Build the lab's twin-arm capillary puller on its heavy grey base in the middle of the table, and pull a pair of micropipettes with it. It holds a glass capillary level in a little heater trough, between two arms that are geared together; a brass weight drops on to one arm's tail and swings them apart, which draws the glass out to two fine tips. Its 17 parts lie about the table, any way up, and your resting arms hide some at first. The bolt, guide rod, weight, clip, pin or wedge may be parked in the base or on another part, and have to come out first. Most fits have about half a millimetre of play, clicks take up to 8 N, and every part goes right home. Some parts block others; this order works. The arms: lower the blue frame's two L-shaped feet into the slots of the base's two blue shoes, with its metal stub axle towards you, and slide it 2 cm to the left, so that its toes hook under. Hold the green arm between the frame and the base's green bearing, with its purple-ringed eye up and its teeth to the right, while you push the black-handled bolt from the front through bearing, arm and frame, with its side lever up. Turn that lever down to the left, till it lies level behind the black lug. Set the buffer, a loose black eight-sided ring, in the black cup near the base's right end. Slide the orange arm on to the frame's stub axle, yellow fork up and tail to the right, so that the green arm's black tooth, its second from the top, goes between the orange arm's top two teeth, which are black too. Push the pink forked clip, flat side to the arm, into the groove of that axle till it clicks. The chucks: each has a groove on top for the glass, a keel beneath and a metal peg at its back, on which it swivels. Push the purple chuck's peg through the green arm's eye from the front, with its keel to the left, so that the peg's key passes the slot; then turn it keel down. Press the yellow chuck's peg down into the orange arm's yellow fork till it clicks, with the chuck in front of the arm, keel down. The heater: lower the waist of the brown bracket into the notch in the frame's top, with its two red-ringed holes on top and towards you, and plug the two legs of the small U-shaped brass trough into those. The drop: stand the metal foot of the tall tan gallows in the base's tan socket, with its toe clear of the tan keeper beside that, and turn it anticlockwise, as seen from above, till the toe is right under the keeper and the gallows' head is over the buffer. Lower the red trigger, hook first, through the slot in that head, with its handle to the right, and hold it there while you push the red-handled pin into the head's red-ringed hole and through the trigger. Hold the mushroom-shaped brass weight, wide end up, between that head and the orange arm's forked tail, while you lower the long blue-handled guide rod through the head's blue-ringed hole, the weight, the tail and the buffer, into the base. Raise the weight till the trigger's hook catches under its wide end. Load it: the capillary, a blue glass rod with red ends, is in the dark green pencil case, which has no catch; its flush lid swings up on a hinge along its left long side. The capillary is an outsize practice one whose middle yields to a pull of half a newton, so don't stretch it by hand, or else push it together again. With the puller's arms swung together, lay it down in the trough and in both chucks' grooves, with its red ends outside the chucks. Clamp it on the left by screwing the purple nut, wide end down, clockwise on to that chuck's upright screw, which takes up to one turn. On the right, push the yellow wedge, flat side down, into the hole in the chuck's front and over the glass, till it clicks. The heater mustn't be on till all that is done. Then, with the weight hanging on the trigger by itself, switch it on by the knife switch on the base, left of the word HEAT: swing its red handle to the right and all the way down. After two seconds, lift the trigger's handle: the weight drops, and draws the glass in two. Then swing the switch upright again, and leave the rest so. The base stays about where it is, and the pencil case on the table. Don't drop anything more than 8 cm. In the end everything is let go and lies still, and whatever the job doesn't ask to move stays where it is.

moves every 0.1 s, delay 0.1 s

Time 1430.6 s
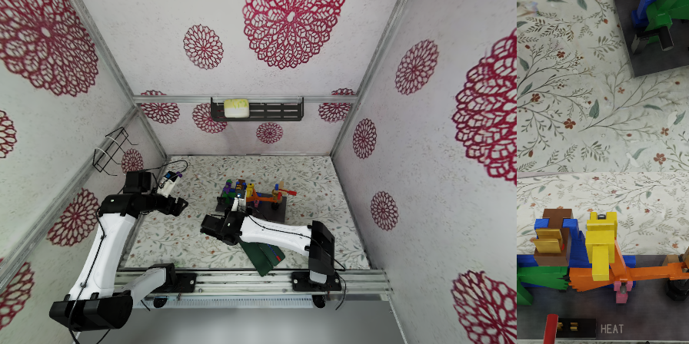C550 R482664341512551585599502485042 L415661343523581554591500460086

R501502506503502498500
R501501506503502498500
R501501505503502498500
R500501505502501498500
